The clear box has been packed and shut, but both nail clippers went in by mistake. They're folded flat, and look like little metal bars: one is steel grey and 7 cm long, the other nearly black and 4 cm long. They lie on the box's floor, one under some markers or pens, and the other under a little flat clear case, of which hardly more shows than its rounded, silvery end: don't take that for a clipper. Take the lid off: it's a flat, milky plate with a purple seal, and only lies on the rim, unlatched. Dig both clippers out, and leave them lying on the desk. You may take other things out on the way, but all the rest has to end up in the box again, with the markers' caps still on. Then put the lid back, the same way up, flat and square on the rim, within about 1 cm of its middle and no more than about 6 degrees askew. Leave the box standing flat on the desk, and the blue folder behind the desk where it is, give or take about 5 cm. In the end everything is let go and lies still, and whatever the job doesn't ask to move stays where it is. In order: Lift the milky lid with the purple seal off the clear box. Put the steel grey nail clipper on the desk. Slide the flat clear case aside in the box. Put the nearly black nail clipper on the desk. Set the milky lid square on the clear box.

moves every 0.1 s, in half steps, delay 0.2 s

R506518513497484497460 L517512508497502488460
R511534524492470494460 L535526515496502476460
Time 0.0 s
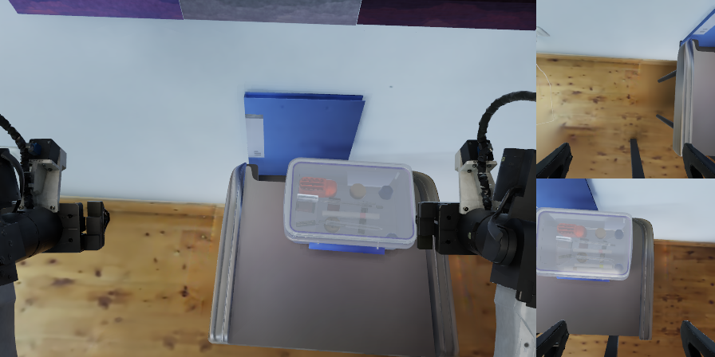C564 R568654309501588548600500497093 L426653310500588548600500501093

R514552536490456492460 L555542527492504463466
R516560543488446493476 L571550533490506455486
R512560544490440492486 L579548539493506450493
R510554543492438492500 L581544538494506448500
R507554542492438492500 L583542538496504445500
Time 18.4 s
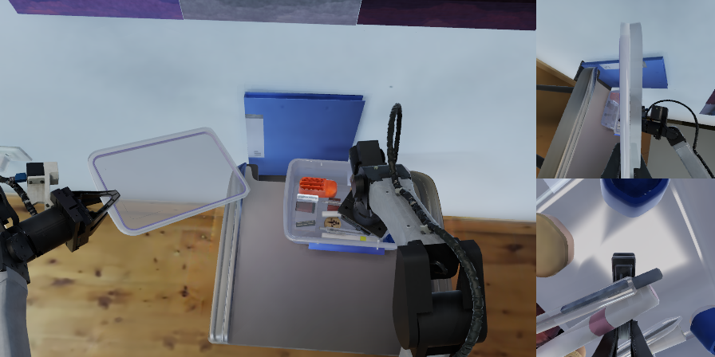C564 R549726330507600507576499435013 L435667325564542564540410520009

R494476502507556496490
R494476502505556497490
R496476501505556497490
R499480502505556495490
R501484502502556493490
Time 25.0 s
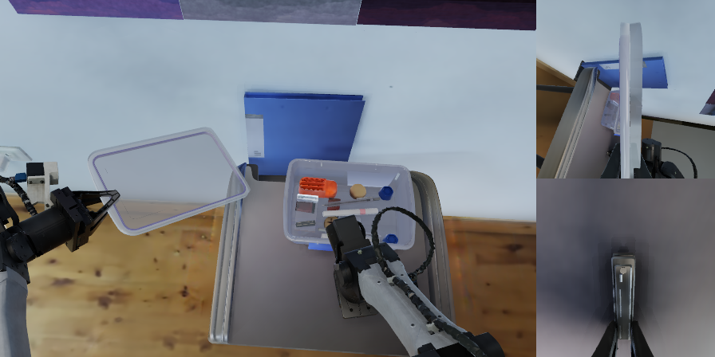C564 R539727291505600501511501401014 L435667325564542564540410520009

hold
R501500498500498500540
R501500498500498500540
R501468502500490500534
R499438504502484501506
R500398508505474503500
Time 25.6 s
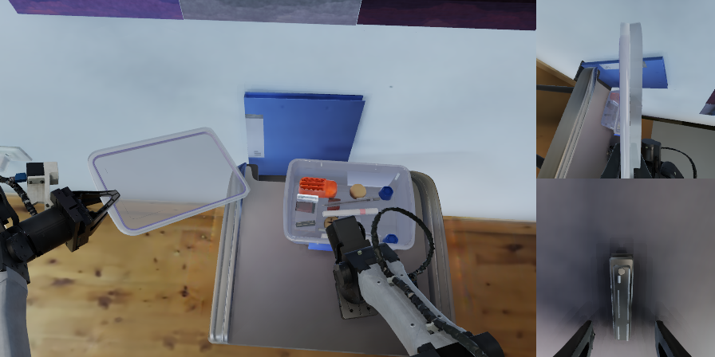C564 R539727290505600500512500401055 L435667325564542564540410520009

R499368513507468504500
R497374513503468503500
R498394507499468502500
R494426508494464502500
R489446513494460502500
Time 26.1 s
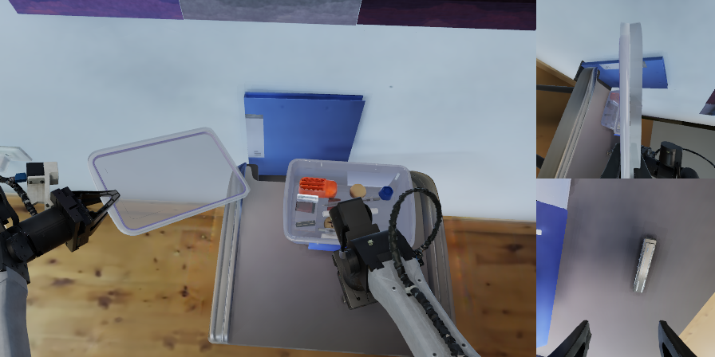C564 R538707296503600508530507405057 L435667325564542564540410520009

R483464528497454503500
R476476540499450504500
R471484553502448506500
R465486563504446507500
R462488573506444507500
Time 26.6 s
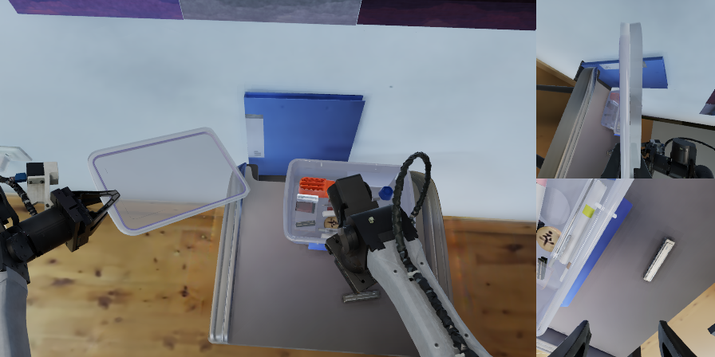C564 R535701302500600506554505416057 L435667325564542564540410520009

R460488575506444509500
R457488578508442508500
R455488579509442510500
R454488577509442510500
R456490574509442510500
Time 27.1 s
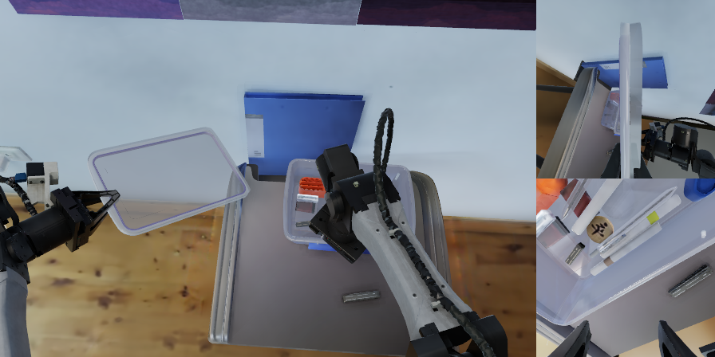C564 R530701316495600506578508438057 L435667325564542564540410520009

R461494562508442508500
R468498550506442509500
R474512540506454507500
R477522537504464507500
R481518530506478507500
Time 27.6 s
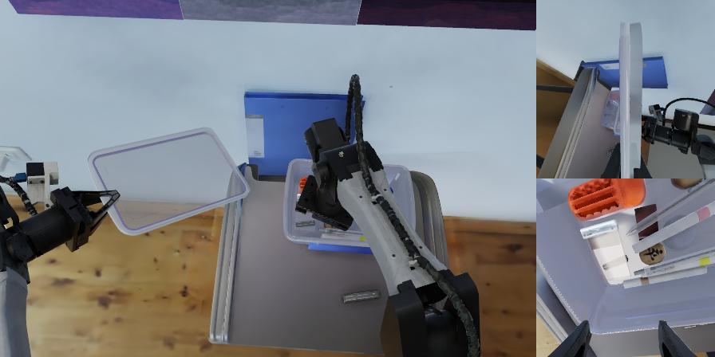C564 R524703328489599507594512468057 L435667325564542564540410520009

R485518529506482507500
R486514526508486508500
R490518523508488506500
R493522519506490507500
R493526514503492505500
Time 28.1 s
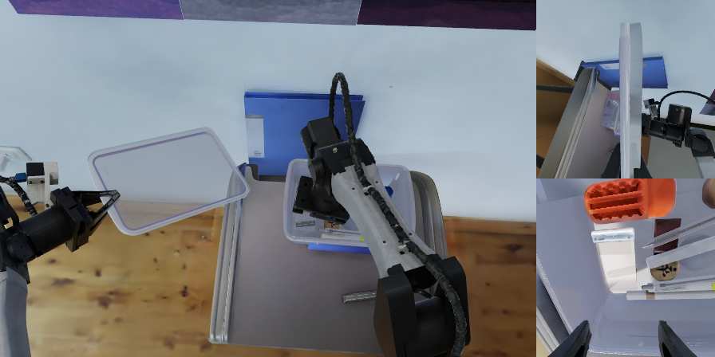C564 R522707331487599506597514479057 L435667325564542564540410520009

R495524512503492505500
R493524514503494505500
R495522514503494505500
R495518514503496505500
R495514512502496506500
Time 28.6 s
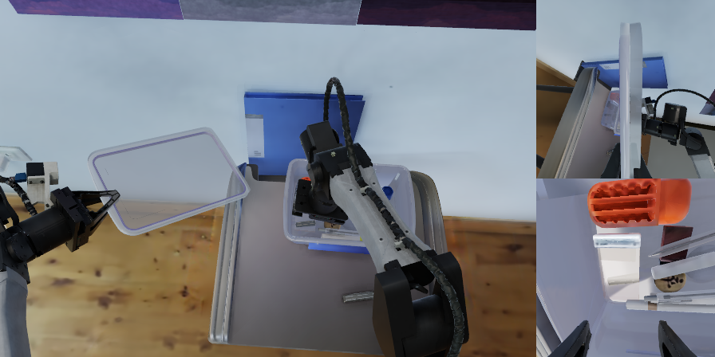C564 R522711332487599506598514484057 L435667325564542564540410520009

R494508510
R494506510
R494504510
R496504509
R496502509
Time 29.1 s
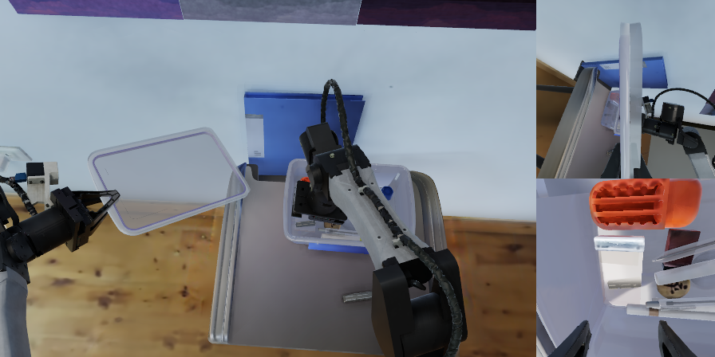C564 R521713332486599506598515486057 L435667325564542564540410520009

R498500507
R500498506
R501496504
R501496504
R501496502
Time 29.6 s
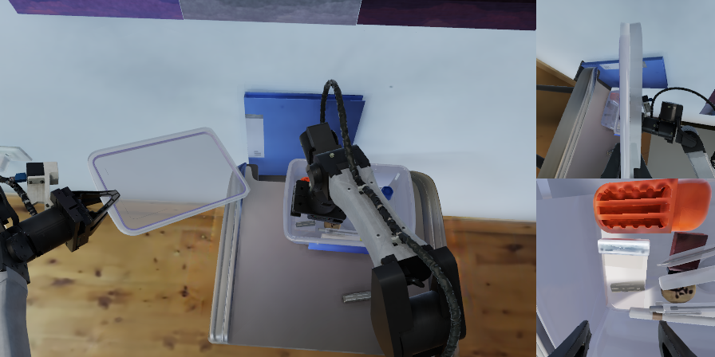C564 R521713333484599506598517486057 L435667325564542564540410520009

R501496502
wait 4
R496516499
R495532495499498498500
R494538493
R497546488
R499546488
R497536490
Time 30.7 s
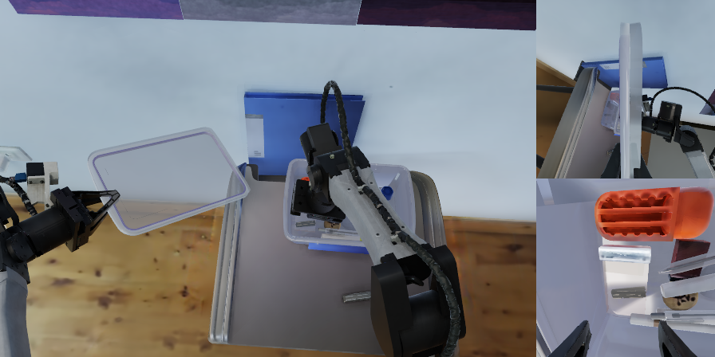C564 R521716334484598507598517487057 L435667325564542564540410520009

R497534490
R498532492
R499532490
R499534490
R501534489
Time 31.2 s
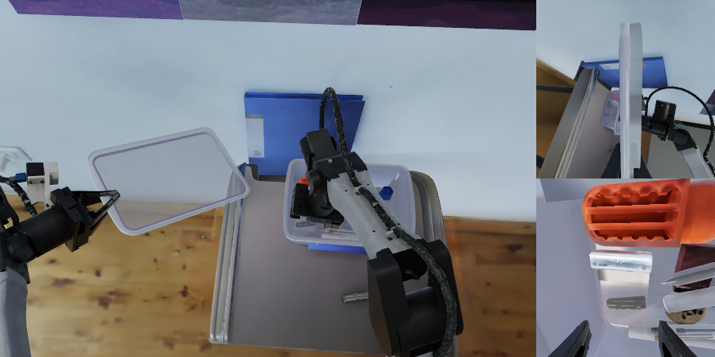C564 R521720334483598508598518487057 L435667325564542564540410520009

R501532489
R501528487
R503522487
R503518487
R502518485
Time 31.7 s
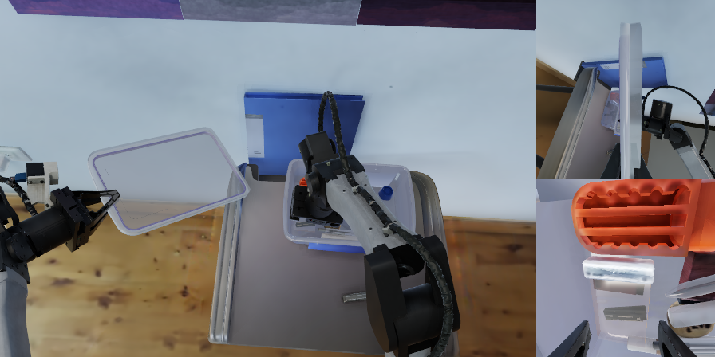C564 R520722335483598508598518487057 L435667325564542564540410520009

R502518485
R502518485
R501514487
R500508492
R499504496
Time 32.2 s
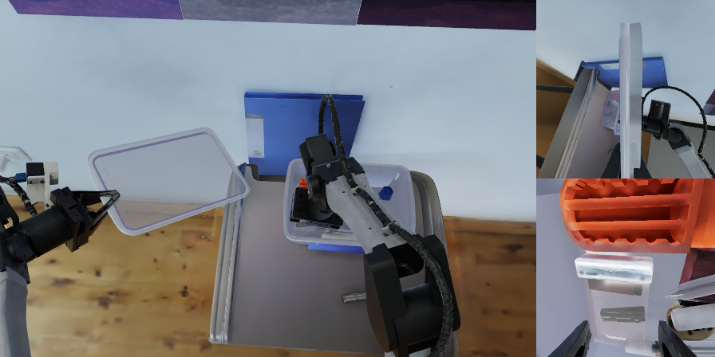C564 R521724333484598507598517486057 L435667325564542564540410520009

hold
hold
hold
hold
hold
R500500500500500500460
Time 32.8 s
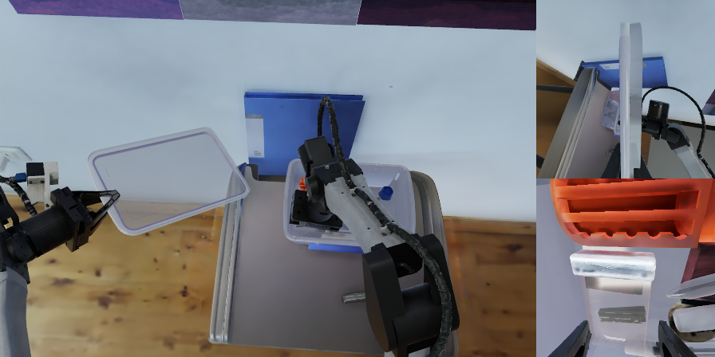C564 R521725333484599506598517487057 L435667325564542564540410520009

R500498500500500500460
R502478499500500500460
R506460498500500500460
R516454498502500499460
R525448500
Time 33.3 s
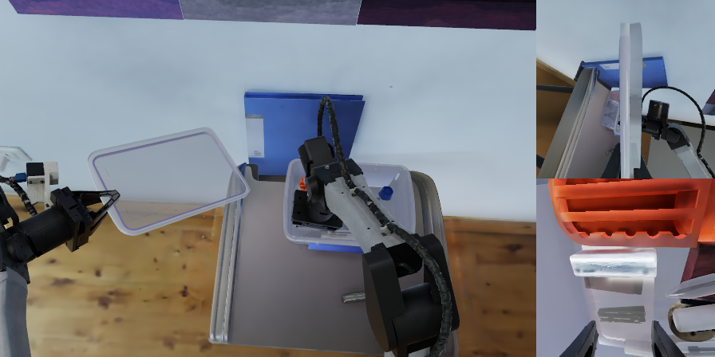C564 R521724332484599505598516487046 L435667325564542564540410520009

R546452500
R556454501506498500490
R556456501508498500490
R550466495506496500490
R541472491504496499490
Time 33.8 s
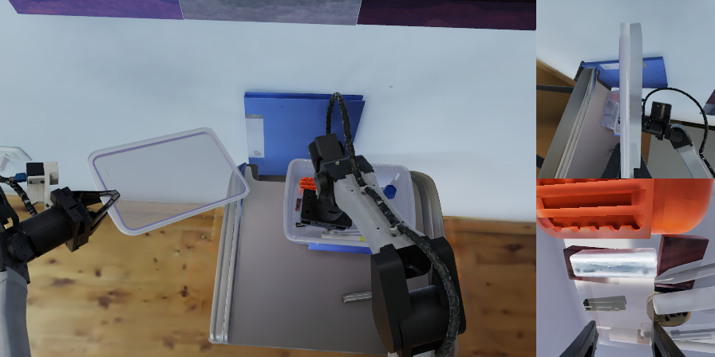C564 R528722332485599505598515485046 L435667325564542564540410520009

R535474493504496501490
R531474494
R525474493
R521478494
R517482495
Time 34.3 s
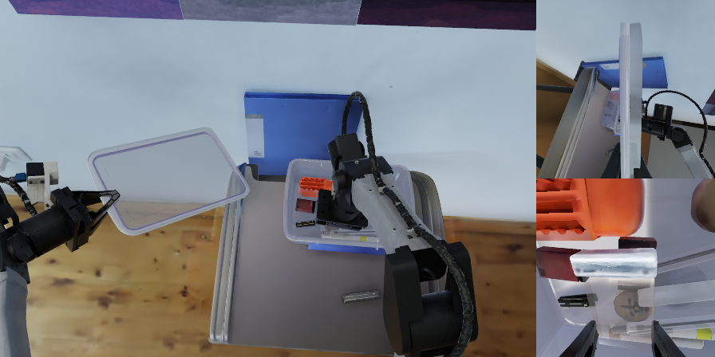C564 R533722331486599504598515486046 L435667325564542564540410520009

R517488495
R519492495
R517492495
R517492495
R517492495
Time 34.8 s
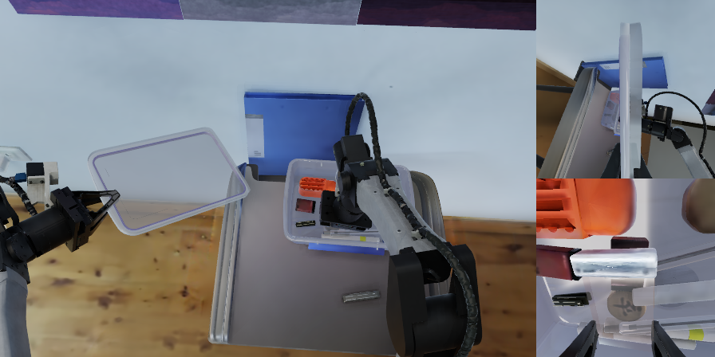C564 R534722331485599505598516488046 L435667325564542564540410520009

R517490495
R515492494
R507492496
R499492498
R496492499
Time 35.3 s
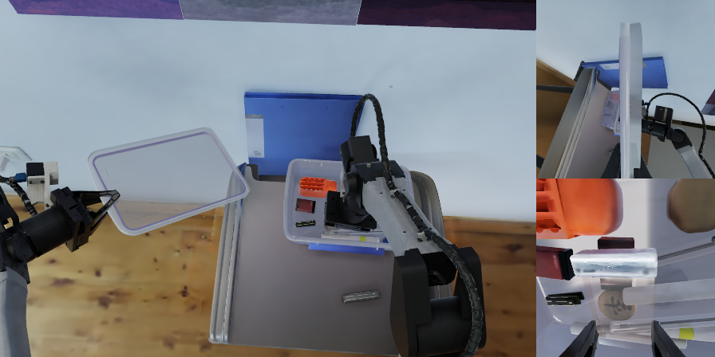C564 R537722331485599506598516487046 L435667325564542564540410520009

R496492499
R496492499
R496492501
R497494503
R497496505
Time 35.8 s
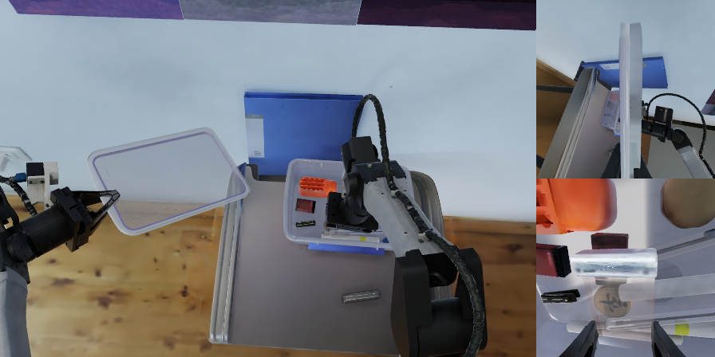C564 R537721330486599505598515487046 L435667325564542564540410520009

R497496505
R497498505
R497498505
R497498505
R497498505
R499498504
R499498504
R499498504
R499498504
R499498504
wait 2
R499498502500500500514
R501498502500500500513
R499476504499512498512
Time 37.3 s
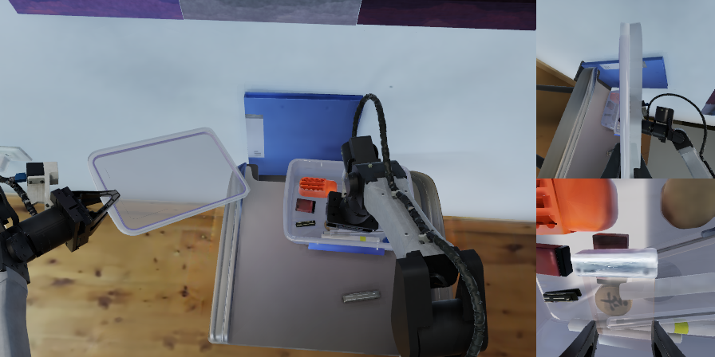C564 R537721330486599506598515487046 L435667325564542564540410520009

R499456504497522497500
R495452503495532497500
R491460496491536496500
R488482487486544495500
R490496484484552494500
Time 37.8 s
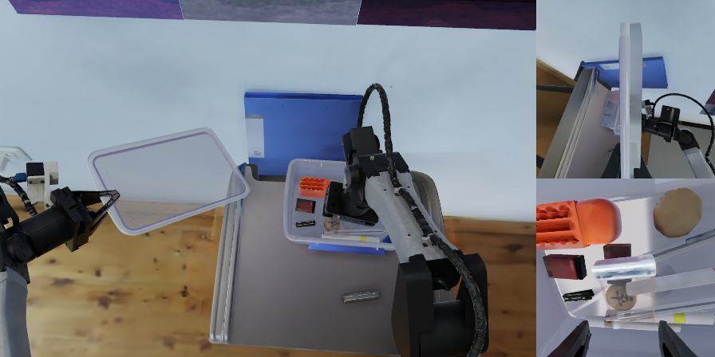C564 R536714333486599510596516477058 L435667325564542564540410520009

R490506486481556493500
R489508491481560493500
R488514493481560493500
R487526491479562491500
R487534489477562490500
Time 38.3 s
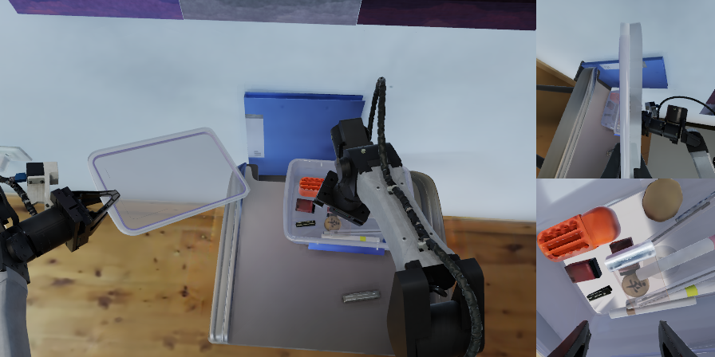C564 R532709333488599510585515450058 L435667325564542564540410520009

R487536489475562490500
R487532491477562490500
R489530491477562490500
R491530488478562489500
R491532488477562490500
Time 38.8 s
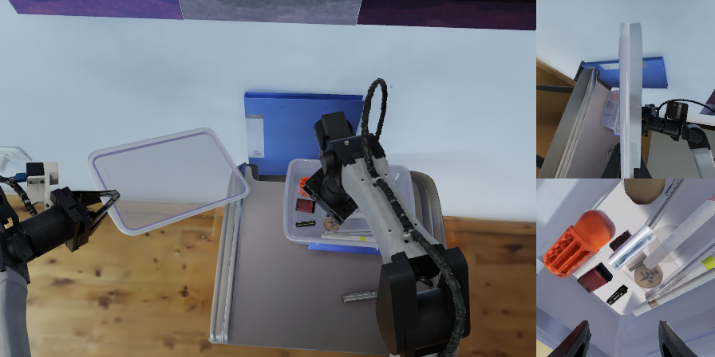C564 R527709334492599506564510423058 L435667325564542564540410520009

R490532486476562488500
R491532488476562488500
R491534484476558488500
R493534481476556488500
R497534482478546487500
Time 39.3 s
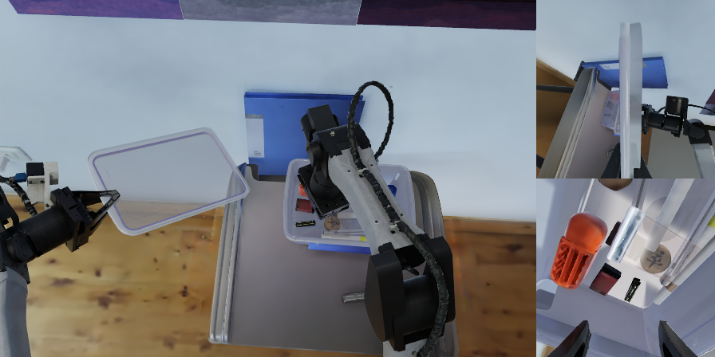C564 R522709335494600503534505406058 L435667325564542564540410520009

R495532483478546487500
R495532483476546488500
R497534482478540487500
R502534479478528489500
R507536473481518491500
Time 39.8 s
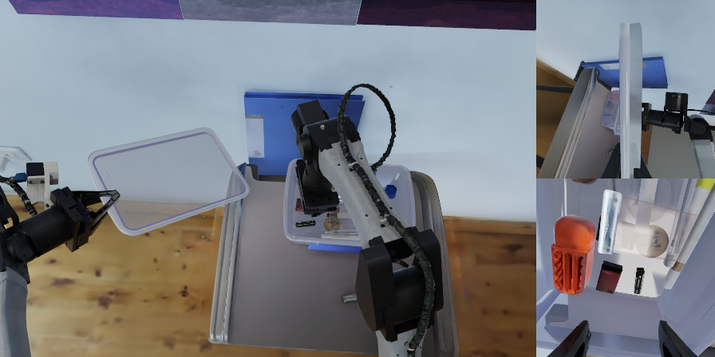C564 R519709336495600500509500400058 L435667325564542564540410520009

R508534475483510490500
R506534478483508490500
R506534478483506492500
R507530481485504492500
R507520488490502494500
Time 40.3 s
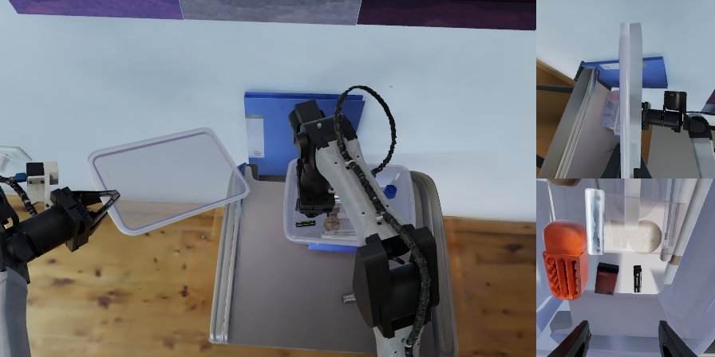C564 R519710335496600496502496400058 L435667325564542564540410520009

R506508492495500495500
R503500497
hold
hold
hold
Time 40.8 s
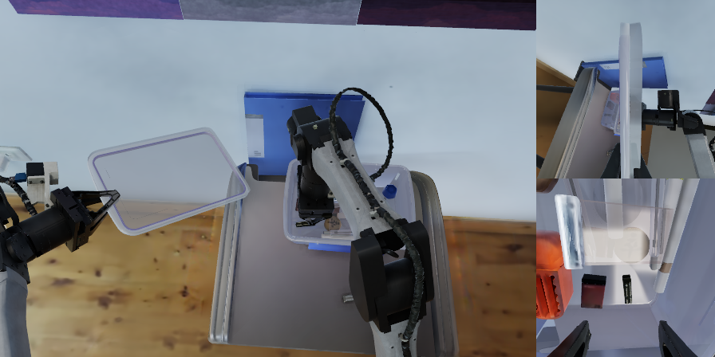C564 R520713333499600491501491400058 L435667325564542564540410520009

hold
hold
hold
hold
R499514498500496500470
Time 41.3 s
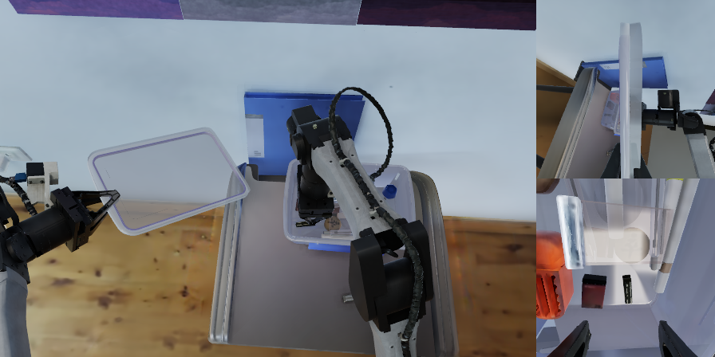C564 R520713333499600491501491400058 L435667325564542564540410520009

R498530494498492501470
R498544492496488501485
R497552490494486502500
R497542497496488501500
R498536499499490502500
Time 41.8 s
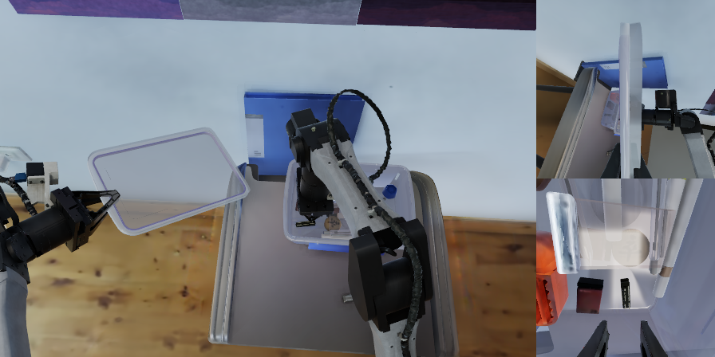C564 R520716332500599489504489401028 L435667325564542564540410520009

R498532499501492502500
R499532496501494502500
R497526497
R498524499
R498526499
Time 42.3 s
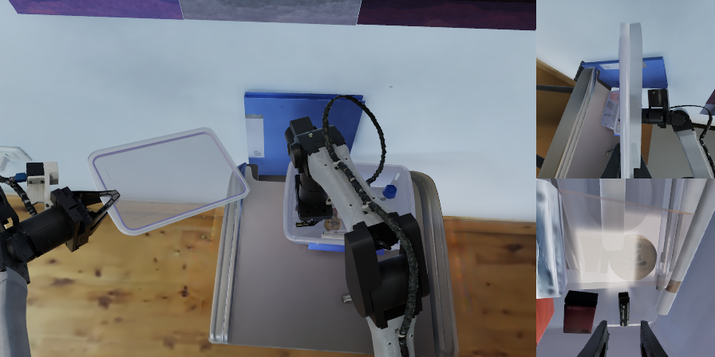C564 R520721331500599488507488401028 L435667325564542564540410520009

R499528496
R498530494
R499526496
R497518497
R498514499
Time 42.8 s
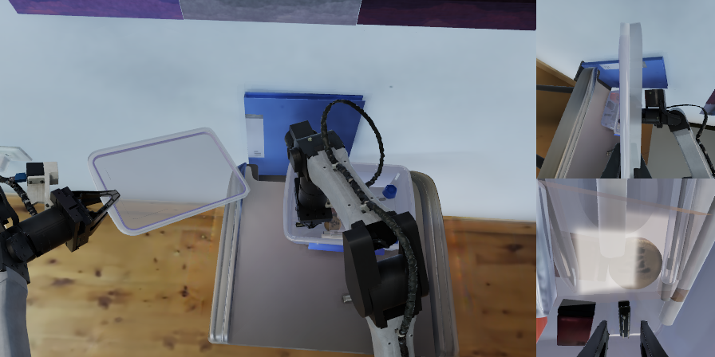C564 R520724331500599488507488401028 L435667325564542564540410520009

R499512496
R499512496
R501512496
R499508496
R498504499
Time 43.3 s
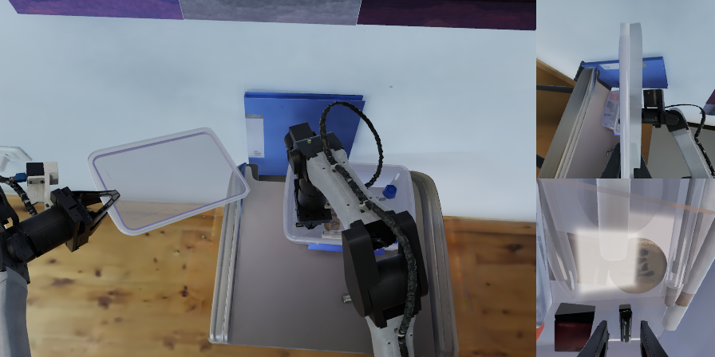C564 R520725331500599488508488401028 L435667325564542564540410520009

hold
hold
hold
hold
R499498498500500500472
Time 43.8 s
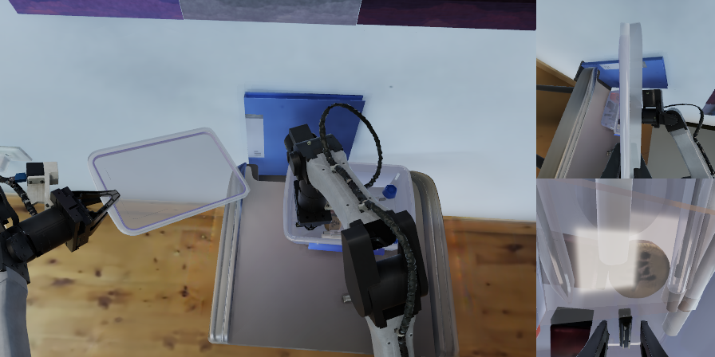C564 R520726331500599488508488401028 L435667325564542564540410520009

R499498498500500500472
R500486500500500500491
R501474502500500500491
R500450506500500500491
R500428508
R500400515
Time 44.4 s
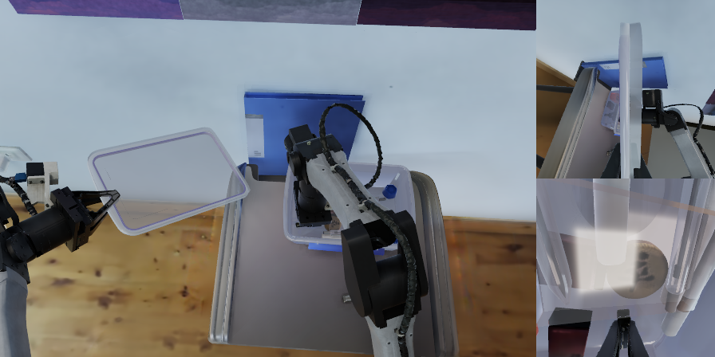C564 R520725331500599488509488401009 L435667325564542564540410520009

R502388508
R506416498
R510456485491500498491
R514492475486500495491
R512498482489500497491
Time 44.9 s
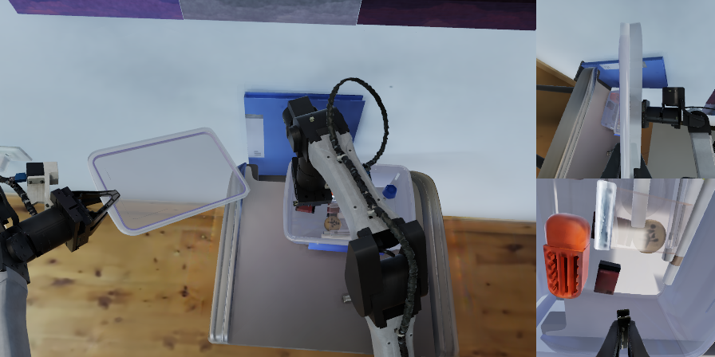C564 R518709336499600493509493401009 L435667325564542564540410520009

R508498492493502498491
R507496496
R504494499
R502492501
R501494502
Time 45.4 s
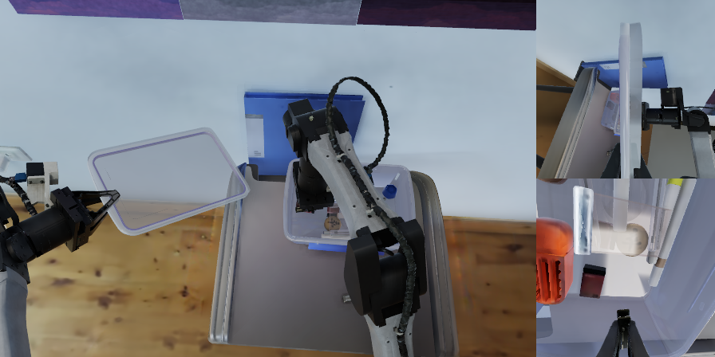C564 R519709333500599487510487401009 L435667325564542564540410520009

R501496502
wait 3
R503476487502498501491
R509452473
R512442451504496501491
R515430432509496502491
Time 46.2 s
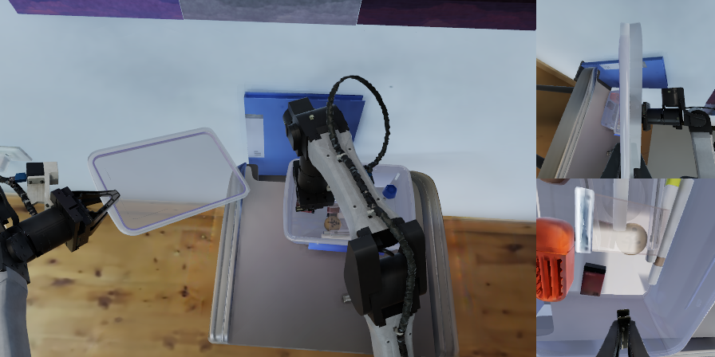C564 R519708332500599487509487401009 L435667325564542564540410520009

R513438418511494503491
R511452418516494504491
R503472435516494504491
R498486438518494504491
R498494440518494504491
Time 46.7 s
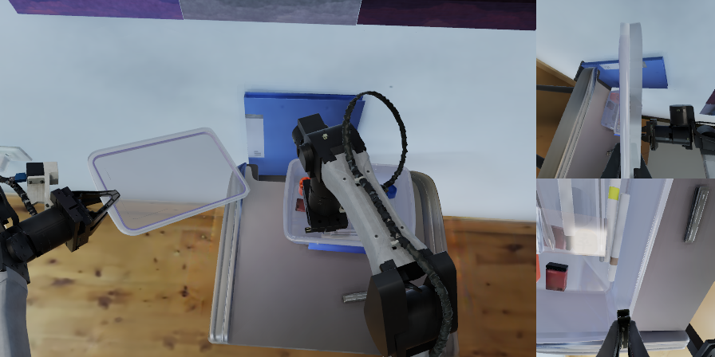C564 R523700315501599487511487402009 L435667325564542564540410520009

R502496429518494504491
R502502431520496505491
R503512435522496504491
R500512463519498503491
R499526480518500504491
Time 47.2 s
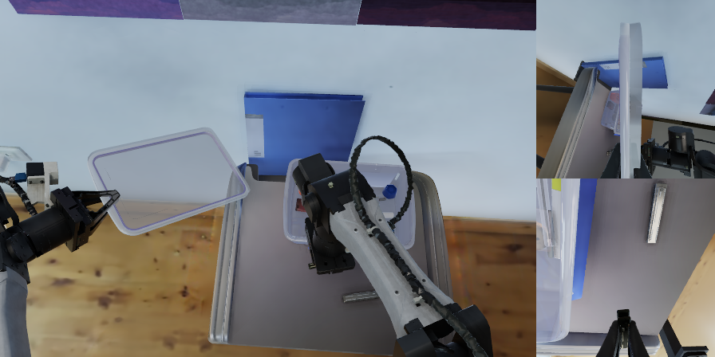C564 R524701298500600490516491402009 L435667325564542564540410520009

R499542490518500504491
R503564487515500502491
R503568495517498502491
R499554511519500503491
R495546518520500505491
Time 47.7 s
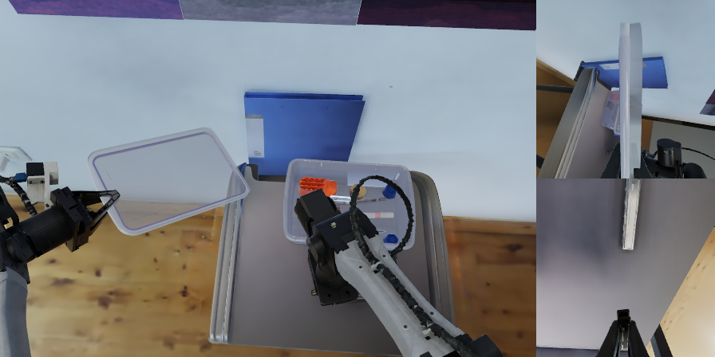C564 R526712290500600491518491402009 L435667325564542564540410520009

R493538521520500505491
R495536518518498504491
R496526516515498502491
R496524516513500501491
R497524513510500499491
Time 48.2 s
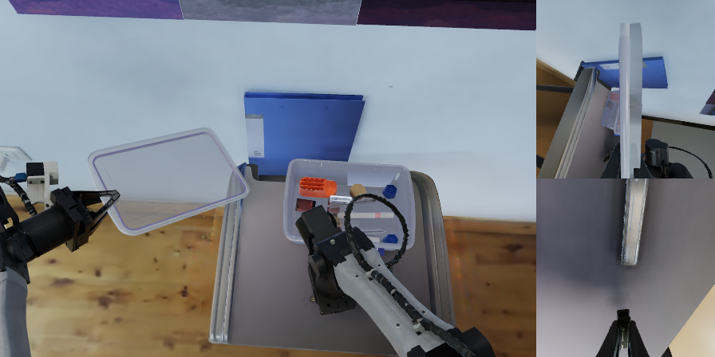C564 R526720290498600496518496402009 L435667325564542564540410520009

R500526508508500498491
R502528506508500498491
R502526506508500498491
R502524506508500498491
R502522508506500498491
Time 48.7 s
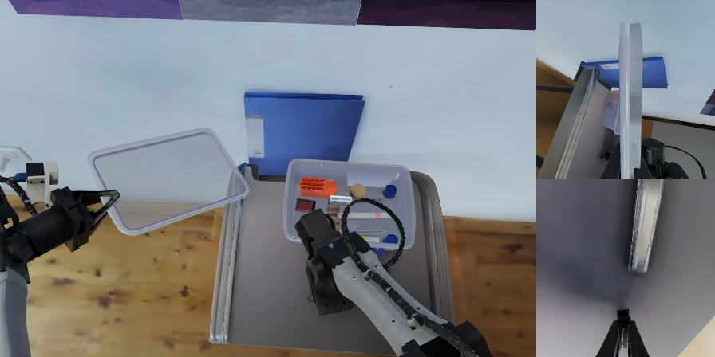C564 R525724291498600498518498402009 L435667325564542564540410520009

R502516506506500498491
R502512506506500498491
R503508503506500498491
R503508503
R504508501
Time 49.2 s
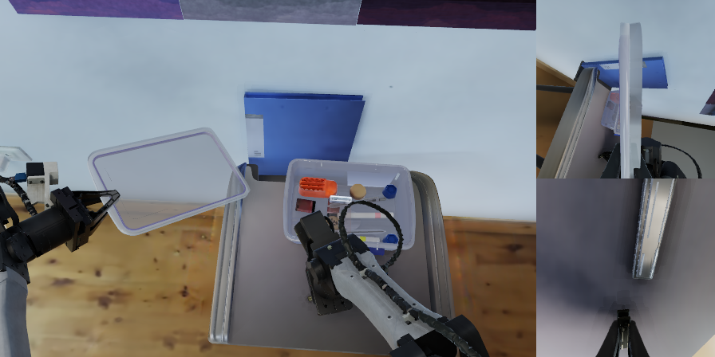C564 R525726292497600498519499402009 L435667325564542564540410520009

R504508501
R502506501
R501500504
R499498504
hold
